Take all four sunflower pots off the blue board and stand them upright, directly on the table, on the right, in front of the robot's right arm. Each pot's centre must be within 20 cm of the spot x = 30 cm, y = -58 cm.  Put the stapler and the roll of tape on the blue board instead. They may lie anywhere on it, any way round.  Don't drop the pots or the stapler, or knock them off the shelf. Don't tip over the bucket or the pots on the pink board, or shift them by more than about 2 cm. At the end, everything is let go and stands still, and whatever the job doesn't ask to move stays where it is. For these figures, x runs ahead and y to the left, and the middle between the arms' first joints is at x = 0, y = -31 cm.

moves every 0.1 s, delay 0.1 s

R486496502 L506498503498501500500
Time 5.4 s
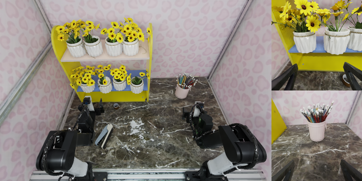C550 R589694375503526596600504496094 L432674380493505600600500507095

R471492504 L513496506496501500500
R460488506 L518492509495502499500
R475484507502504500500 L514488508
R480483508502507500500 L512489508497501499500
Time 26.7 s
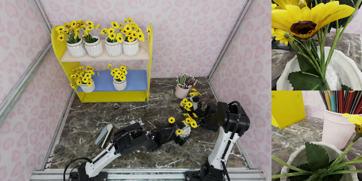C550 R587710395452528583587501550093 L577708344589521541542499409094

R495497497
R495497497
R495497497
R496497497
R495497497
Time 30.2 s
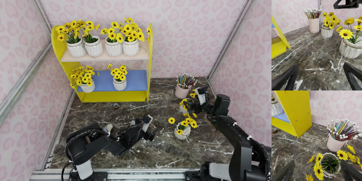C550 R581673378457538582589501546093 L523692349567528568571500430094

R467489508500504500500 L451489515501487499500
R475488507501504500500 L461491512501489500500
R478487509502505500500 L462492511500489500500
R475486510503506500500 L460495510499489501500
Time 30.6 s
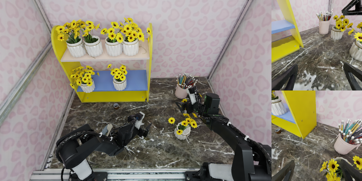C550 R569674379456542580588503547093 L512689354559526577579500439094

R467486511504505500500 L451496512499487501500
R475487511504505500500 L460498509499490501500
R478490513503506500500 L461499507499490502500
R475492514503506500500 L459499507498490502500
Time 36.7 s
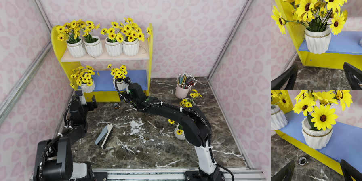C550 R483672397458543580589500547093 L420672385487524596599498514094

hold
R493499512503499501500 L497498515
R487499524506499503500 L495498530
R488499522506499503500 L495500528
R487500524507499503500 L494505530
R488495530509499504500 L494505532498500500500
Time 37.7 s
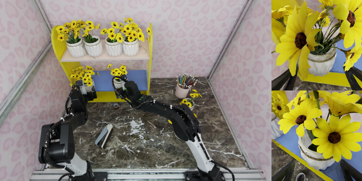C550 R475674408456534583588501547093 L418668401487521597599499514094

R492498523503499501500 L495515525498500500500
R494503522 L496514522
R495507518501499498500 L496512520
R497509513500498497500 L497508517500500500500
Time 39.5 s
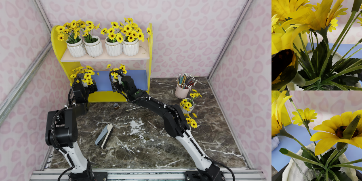C550 R468673420454528585588502547094 L416670416487520597599499514094

R501505501 L500510502
R501505501 L500507501
R501505501 L500506501
R501504501 L500506501
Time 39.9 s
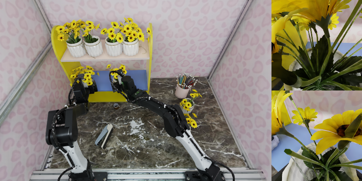C550 R468673420454528584588501547094 L416671416487521597599499514094

R502503501 L500506501
R502502501 L500507501
R502502501 L500507501
R502502501 L500506501
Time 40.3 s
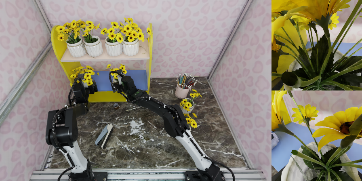C550 R468674420454529584588500548094 L416671416487521597599499514094

R501502501 L500505501
R502502501 L500504501
R502502501 L500503501
R501502501
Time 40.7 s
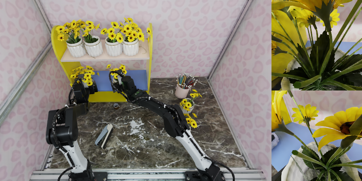C550 R468674420454529584588500548094 L416672416487522597599499514094

R502502501
R502502501
R502502501
R501502501
R502502501
R502502501
R501502501
R501502501
R501502501500501500462 L500500500500500500461
R501502500500501500462 L500500500500500500461
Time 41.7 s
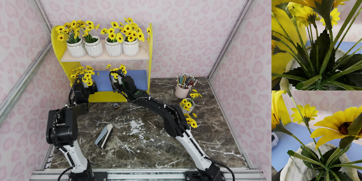C550 R468674420454529584588500548091 L415672416487522597599499514091

R500502500500501500468 L500500500500500500468
R500502500500500500468 L500500500500500500468
R500502500500500500468 L500500500500500500468
hold
R500502500
hold
R500502500
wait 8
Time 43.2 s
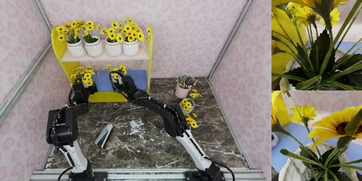C550 R468674420454528584588500548089 L415672416487522597599499514089

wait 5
R500502499
hold
hold
R500502499
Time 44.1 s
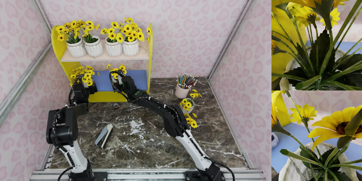C550 R468674421454528584588500548089 L415672416487522597599499514089

R500502499
R500502499
R500502500
R500502500
R503488496 L500487496
R505475492 L501474492
R511468481 L503469479
R519462470 L504465467
R522457468 L505463463504500500490
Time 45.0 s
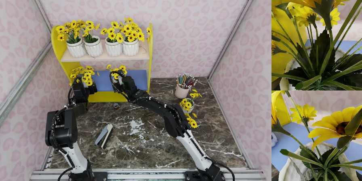C550 R470674419454530584588500548089 L416671414487526596599499514089

R523455465502501502490 L507469459505500500490
R522452464504501504490 L508476458505500500490
R524449461506501505490 L510482455504500500490
R517449472507501506490 L508482467505500500490
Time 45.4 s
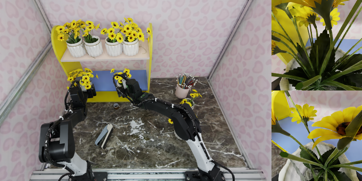C550 R478673408456537582588498548089 L418667402487526596599499513089

R522450479508502508490 L516482472506503500490
R529451483508503509490 L524485474506506500490
R538451481508504509490 L533488471505509500490
R528447488509504510490 L527485478506508500490
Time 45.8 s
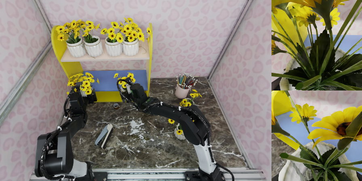C550 R485676398458541581588496548089 L422667392490527596599499511089

R530437496512505513490 L529485483507509500490
R520429504514504515490 L519486489506506500490
R514429505514504514490 L515487492506505500490
R504429507514503514490 L507482495507503500490
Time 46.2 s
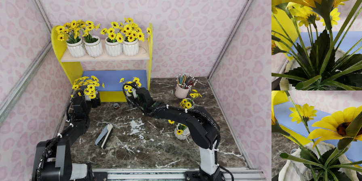C550 R494679394461544581589495546089 L429669388497528596600498503089

R514435502514503514490 L517483491508505500490
R529439499513504513490 L530486486508509500490
R528439499513504513490 L530486486508509500490
R532436501514505513490 L532484486509510500490
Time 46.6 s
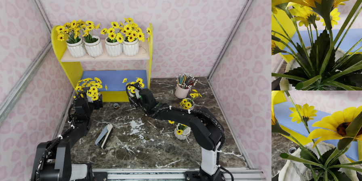C550 R500680393462544581589495544089 L435671386503529596600498498089

R532435500515504514490 L533482486509510500490
R537440495514504513490 L539484483510512500490
R528440499514503513490 L531482487510509499490
R527439499515502513490 L530484487509509499490
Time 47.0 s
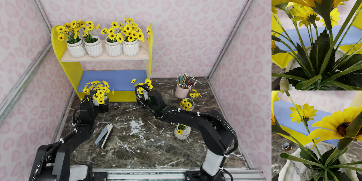C550 R512679390466544583592495540089 L446673381513530595599498487089

R528441496515502512490 L531484486509509499490
R536444492514502511490 L538486482510511499490
R527442497514502511490 L529484486510508498490
R526442497515501511490 L527485486510508498490
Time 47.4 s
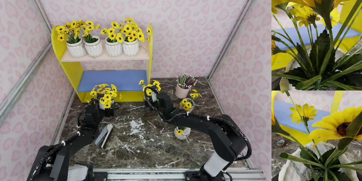C550 R522679387468543584593496537089 L455675377522530593597498477089

R527444495515501510490 L528484486510508498490
R535449490514501509490 L534486482510510497490
R527448495514501508490 L527485486509508497490
R526447495515501508490 L525486486509507497490
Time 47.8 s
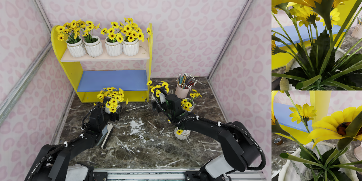C550 R533678384470542586594498534089 L466678373532530590594498467089

R527450493514500507490 L528487486509507497490
R535454489513500507490 L534491482508509497490
R527453493513500507490 L527491486507507497490
R525454492513500506490 L523492487507506496490
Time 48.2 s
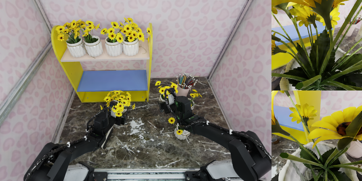C550 R544676380472540587595500531089 L476679367542528586590498457089

R526458489512499505490 L525492486507506496490
R533462485511499504490 L531495482507508496490
R527461490511499503490 L526492485507507496490
R525462490512499503490 L524491486507506495490
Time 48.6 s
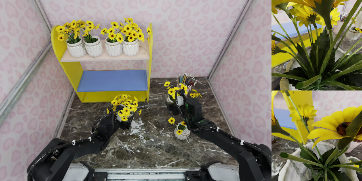C550 R557673376475538589596501527089 L487683361551529581585499447089

R525465489511498503490 L526490486507506494490
R533468485510498503490 L532492483507508494490
R525466490511498502490 L525491486506507494490
R522467490512497501490 L524489487506506494490
